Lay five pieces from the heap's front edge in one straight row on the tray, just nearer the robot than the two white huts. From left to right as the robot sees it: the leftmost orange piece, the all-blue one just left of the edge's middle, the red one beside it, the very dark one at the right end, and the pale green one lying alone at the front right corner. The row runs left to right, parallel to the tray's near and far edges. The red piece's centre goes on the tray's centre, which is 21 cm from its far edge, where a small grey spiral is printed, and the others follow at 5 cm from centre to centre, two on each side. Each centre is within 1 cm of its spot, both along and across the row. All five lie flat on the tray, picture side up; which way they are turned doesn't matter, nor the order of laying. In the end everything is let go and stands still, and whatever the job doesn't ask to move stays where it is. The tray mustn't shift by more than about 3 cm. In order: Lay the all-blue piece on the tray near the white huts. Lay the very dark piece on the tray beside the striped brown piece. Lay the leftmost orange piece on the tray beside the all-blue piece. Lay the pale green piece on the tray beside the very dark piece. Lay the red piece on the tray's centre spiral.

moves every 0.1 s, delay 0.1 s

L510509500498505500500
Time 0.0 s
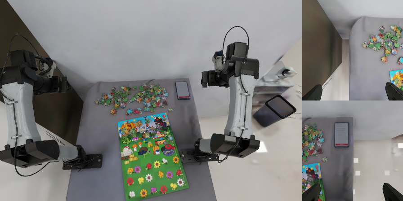C558 R569645366497589546600501504093 L392645359499589546600498507092

L519518500497511500500
L536530501495518501500
L547534501495524502500
L556537499495527502495
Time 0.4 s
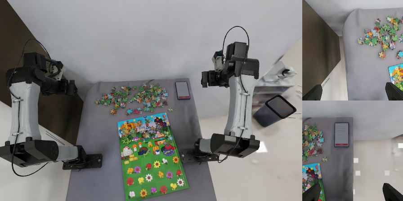C558 R569645366497589546600501504093 L402656361507592538600497491092

L558538498495527503495
L559539498495526504491
L559541499494526505492
L559544501493526506491
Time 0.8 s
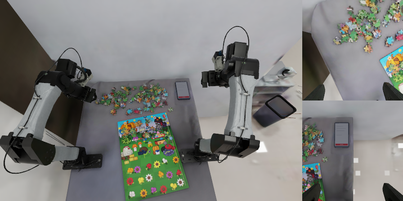C558 R569645366497589546600501504093 L424669361516595528592497460081

L558546501493526507493
L558546501494526507491
L558546500495526507494
L557548500496526508491
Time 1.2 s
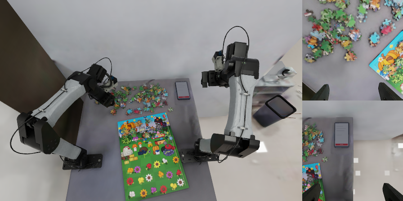C558 R569645366497589546600501504093 L445685362516598515576497435070

L555549500496527508493
L545544501497528508491
L537535505499528507494
L526523509501529506491
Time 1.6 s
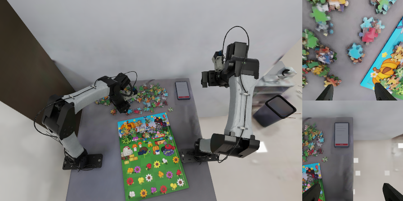C558 R569645366497589546600501504093 L460703361509600502555497417058

L519518510502530505493
L512514509502528505500
L508511507502527505500
L507507507502522504500
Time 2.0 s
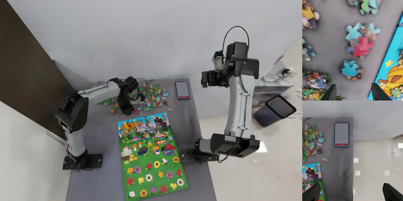C558 R569645366497589546600501504093 L463710362502600499532498405052

L506505506502518502500
L506503506502512501500
L505502505502507500500
L506500505502504500500
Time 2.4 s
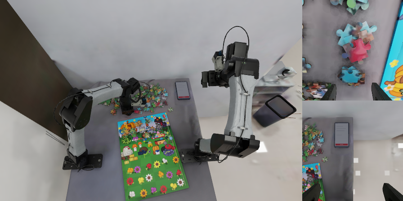C558 R569645366497589546600501504093 L463712362499600498520498402052

L506499505502503499500
L506499505502503499500
L506499505502503499500
L506499505502502499500
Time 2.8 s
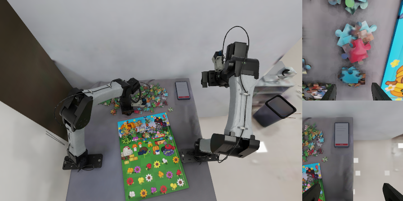C558 R569645366497589546600501504093 L463712362499600498519499402052

L506499505
L506499505
L506499504
L506499504
L506499504
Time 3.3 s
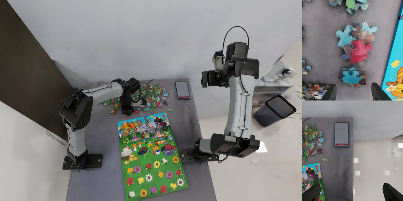C558 R569645366497589546600501504093 L463712362499600499519499402052

L505498504
L505498504
L505498504
L505498504
L505500505501503499500
L506501505502504499500
L506502505502503499500
L505501504501503499500
L504501503
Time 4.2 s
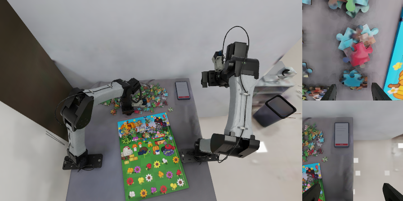C558 R569645366497589546600501504093 L463713363499600499517500401052

L504501503
L504500503
L504499503
L504499503
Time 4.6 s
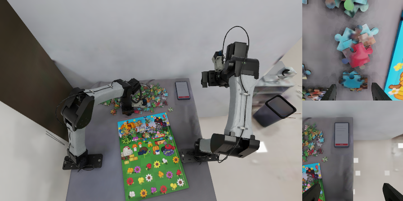C558 R569645366497589546600501504093 L463714363499600499516499401052

L504499503
L504499503
L504499503
L503499502
L503498502
L502499501
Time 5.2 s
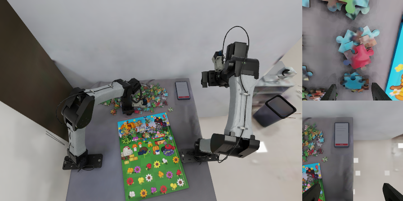C558 R569645366497589546600501504093 L464714364499600500515500401052

L502499501
L502499500
L502499500
L502499501
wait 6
L500501499
L500503499
L500504499
L500505499
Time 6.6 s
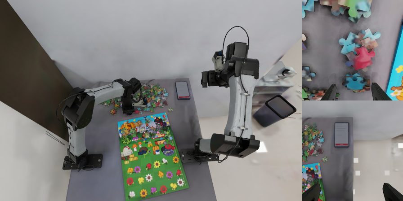C558 R569645366497589546600501504093 L464714364500600500515500401052

L499505498
L499504498
L498503497
L498503497
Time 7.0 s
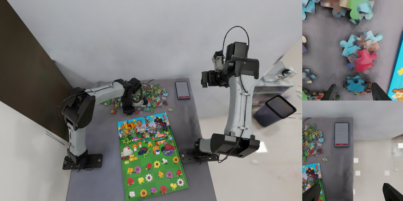C558 R569645366497589546600501504093 L465714365500600501515501401052

L498503497
L498503497
L498503497
L498503497
L498503497
L498503497
L498503497
L498503497
L498503497
L498502497
L499501498
hold
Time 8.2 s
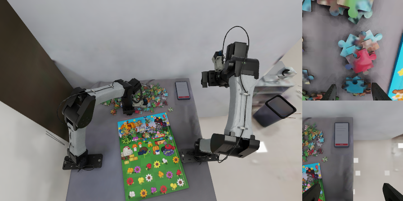C558 R569645366497589546600501504093 L464715364500600500515500401052

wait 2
L500500500500500500495
L500500500500500500495
L500500500500500500491
L500500500500500500491
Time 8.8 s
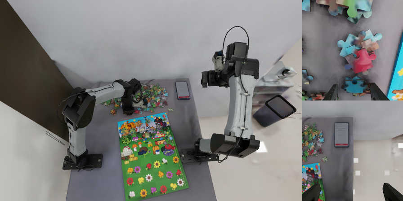C558 R569645366497589546600501504093 L464715364500600500515500401044

L500500500500500500491
L500500500500500500491
L500500500500500500491
L500500500500500500492
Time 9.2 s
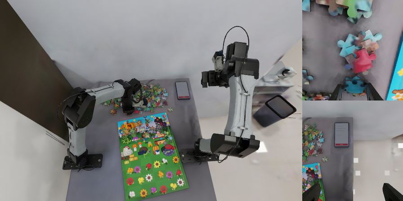C558 R569645366497589546600501504093 L464715364500600500515500401036

L500500500500500500495
R492510502498493500500 L506487507503499497495
R485521505497486500500 L512475514506499495506
R475532509495476499500 L514461508506499495500
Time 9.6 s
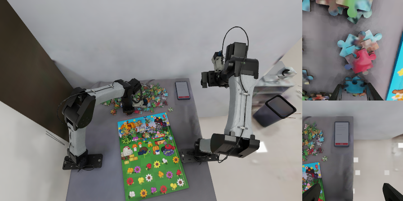C558 R568648366496590544600501508093 L465715364500600501515501401036

R467536510494468499500 L514449501506499495500
R462539511493463499495 L512454479504499496500
R461540512493461498495 L514458465504498496500
R460540512494460498492 L512469453502497497500
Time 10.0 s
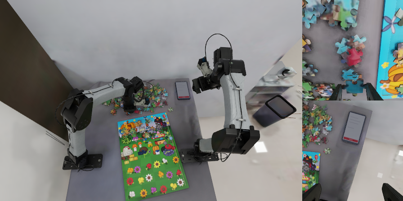C558 R558660369486593533592500540088 L469705359502600502512502401036

R460539512494459497494 L506483444500496499500
R460539511494459497492 L502492443499495501500
R460540511495460496494 L502493443499494501500
R461540510496460496492 L506491447500494499500
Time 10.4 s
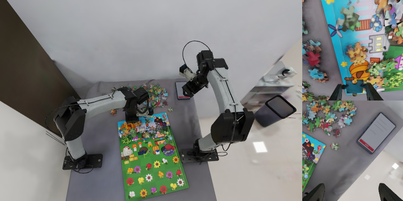C558 R546673372480596518568500573078 L473705339499600499509499400036

R462540510496460495494 L509489450501493498500
R464541510497460494492 L510489451501493497500
R465541510497460493494 L511489451501493497500
R468542509499460492492 L511491451501492497500
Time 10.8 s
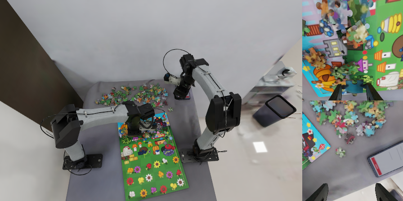C558 R533687375481598505533502594068 L476705321497600499508499400036

R470542511500460492494 L512493451502492496500
R474540511502461492492 L511498455501492496500
R478539511502460491494 L511501459501492496500
R485533509503460492492 L508505472501492496500
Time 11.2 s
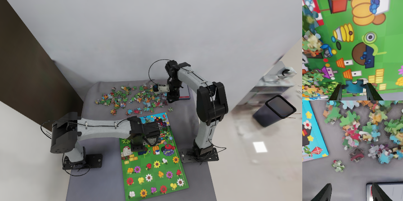C558 R523702377489599497494502600058 L481707304497600500508500400036

R491527508504460492495 L505510482501492497500
R496520507505463493500 L502512492500493498500
R498517505504466493500 L500512497500494500500
R501516501502472494500 L499511500500496501500
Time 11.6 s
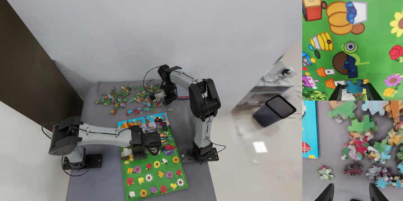C558 R521708379496600500459499591053 L483710299500600500512500401036

R502516498501478495500 L499509500500497500500
R502514498500486496500 L499506500
R500512498499491497500 L499504500
R499509498499495498500
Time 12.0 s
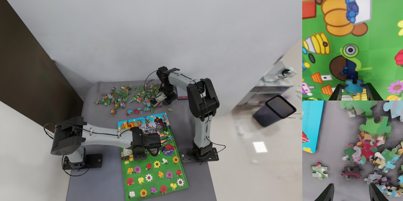C558 R521711379499600501444499583053 L482713299500600500513500401036

R499508498499497499500
R499507498
R500507497
R500506497
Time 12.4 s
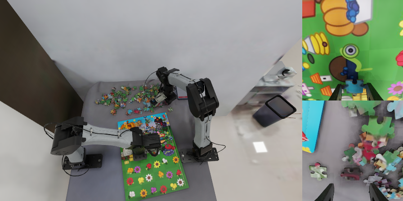C558 R521712379500600501443499582053 L482714299500600500514500401036

R500506498
R499505498
R499505498
R499505498
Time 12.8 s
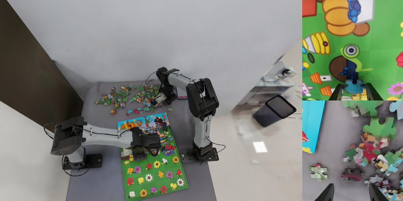C558 R521712379500600501443499582053 L482714299500600500515500401036

R499505498
R499505498
R499504499
R500504499
R500502499
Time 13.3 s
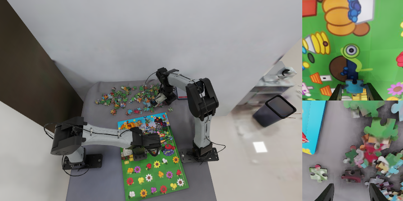C558 R521713379500600500442500582053 L482714299500600500515500401036

hold
hold
R499504500500497499500 L500502501
R497507500500495499500 L500504501
R497507500499495500500 L499504502
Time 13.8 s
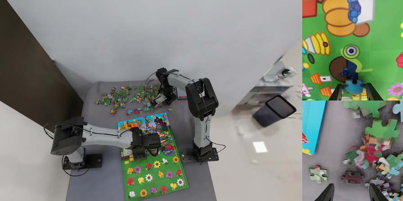C558 R521713379500600501441499580053 L482714299501600500515500401036

R498507499499496500500 L499505502
R499506500 L499505502
R499505500 L499505502
R500505499 L499505502
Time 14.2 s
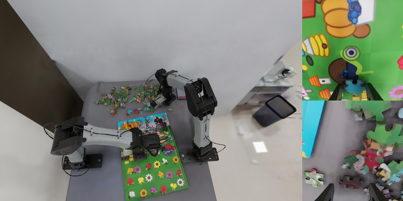C558 R520715379500600501438500578053 L483715299501600500515500401036

R500504499 L499504502
R500503499 L499504501
R499502500 L499503501
R499502500 L499503502
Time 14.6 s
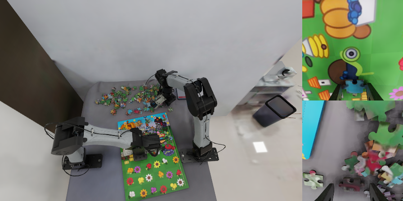C558 R521716379500600500438500578053 L483715299501600500515500401036

L498503502
L498503501
L499502501
L499502502
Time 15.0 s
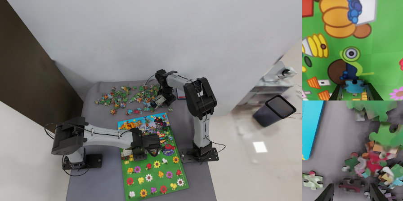C558 R521716379500600500438500578053 L482716299501600500515500401036

L500502502
L500502502
L500502502
L500502502
L500502502
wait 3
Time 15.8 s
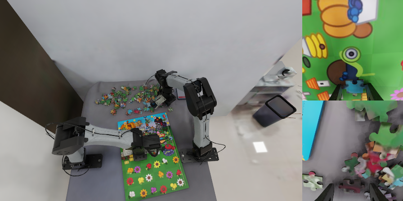C558 R520716379501600500438500578053 L482716299500600500515500401036

R500500500500500500495 L500500500500500500516
R500499500500500500495 L500500500500500500516
R500500500500500500491 L500500501501500501509
R500499500500500500491 L500500504
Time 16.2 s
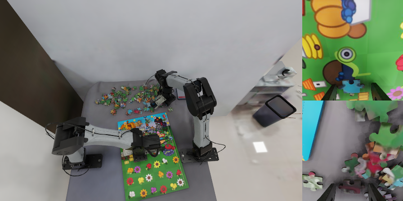C558 R520716379501600500438500578046 L482716298501600498515498401051

R500499500500500500491 L500500504
R500499500500500500491 L500500504
R500499500500500500491 L500500504
R500499500500500500492 L500500504
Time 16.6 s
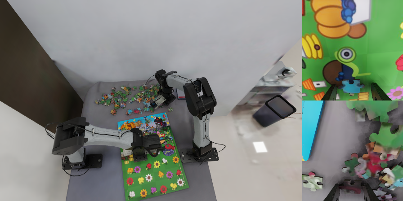C558 R520716379501600500438500578037 L482716298501600498515498401051

R500499500500500500495 L500500504
R500499501500500500495 L500500504
R500499501500500500506 L500500503
hold
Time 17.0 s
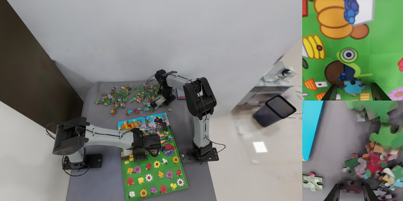C558 R520717379501600500438500578037 L483716299500600499515499401051

hold
hold
hold
R495487510504500502500 L511488501500500495500
R491474520508500504500 L521476502501500491500
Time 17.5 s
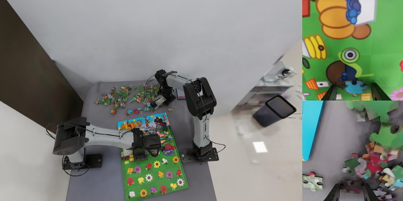C558 R520716379500600500438500578037 L483716299500600500515500401051

R495462512507500503500 L515463505500497492500
R501455499505500502500 L503454508499494494500
R507458468503500502500 L476456524499488495500
R509460447504500502500 L460458539500484494500
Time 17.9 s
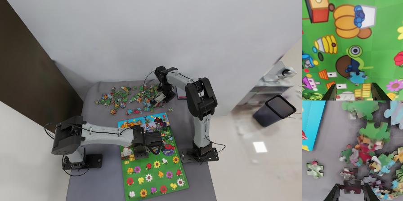C558 R520707379499600503437497578037 L482707303500600501519501402051

R508473423501500501500 L445471550500481496500
R504488415498501500500 L436486551499482499500
R499499413497503499500 L437497551498484501500
R496503413497505499500 L439500551497486501500
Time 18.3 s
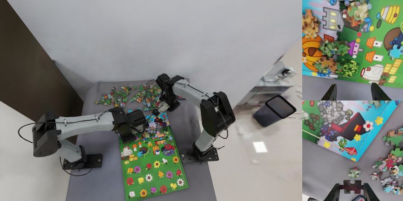C558 R522701352499600502433498574037 L462701322500600502545501411051

R489503418498507500500 L448499554498488500500
R484502423500508500500 L454498557499489498500
R477504428500510501500 L464500561500489498500
R475506430500512501500 L472501567500489497500
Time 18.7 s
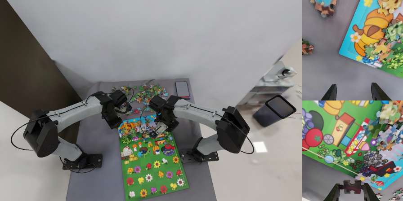C558 R516702325500600500429500570037 L443702342498600499563501423051

R477509444500513500500 L485504559500488497500
R479512456500514501500 L494506551502488496500
R484517473500513500500 L504510535502486496500
R490520482499511499500 L507512524502484496500
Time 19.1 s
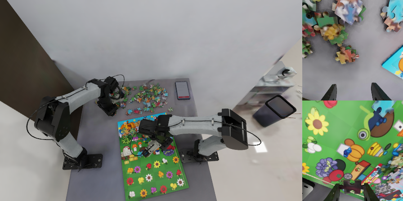C558 R507705308499600501432499573037 L437706359497600498574501433051

R498520491499509499500 L507512513502483496500
R502518494500506499500 L506509508502482496500
R505514496500505499500 L505507504502485497500
R505512497500504499500 L503507500500487497500
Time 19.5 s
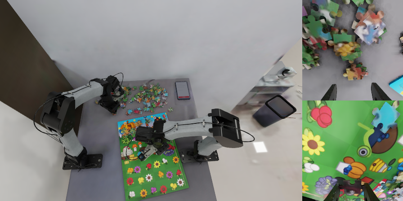C558 R505711305500600500435499576037 L438710364498600500583502444051

R505510499500503499500 L502507497499491497500
R505508499 L502507495499494498500
R505506499 L502505495499496498500
R505504499 L501504495499497498500
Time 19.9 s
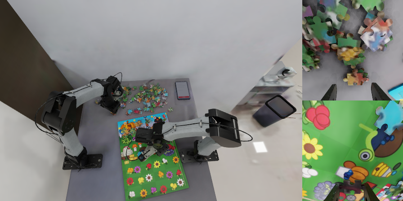C558 R505713305500600500436500577037 L438712364498600501586502449051

R505504499 L502503496499498498500
R505504499 L502502496499498498500
R504503499 L502502496499498497500
R504503499 L502501496500498497500
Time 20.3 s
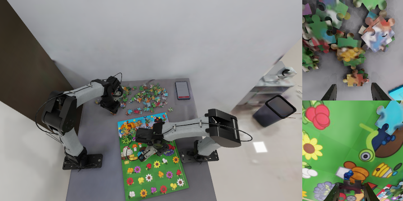C558 R505713305500600500436500577037 L438712364498600500586502449051

R504503499 L502501496500499497500
R504503499 L502501495499498498500
R504503499 L502500496499498497500
R504502500 L502500496499499497500
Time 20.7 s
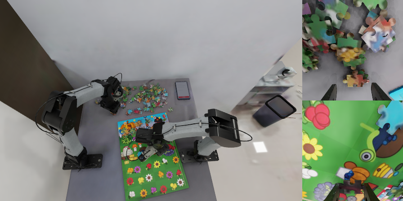C558 R506713305501600500437500577037 L438713364498600500586502449051

L502500496
L502500496
L502500496
L502500496
L501500497
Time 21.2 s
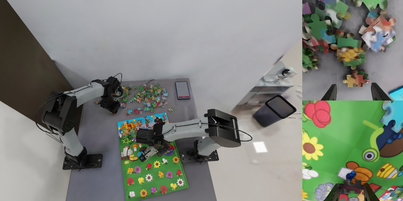C558 R507714305501600500437501578037 L438713363498600500586502449051

R499498501 L502499498
R499498501 L502498500
L502498500
L502497500
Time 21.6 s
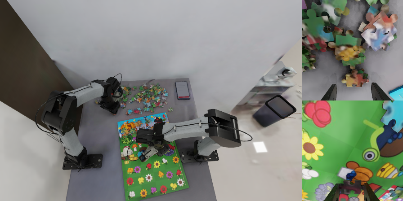C558 R507714305501600500437501578037 L438713363499600499586501450051

L502497500
L502497500
L502498500
L502497500
L502498500
R500503500 L501500501
R500505500 L501503501501501499500
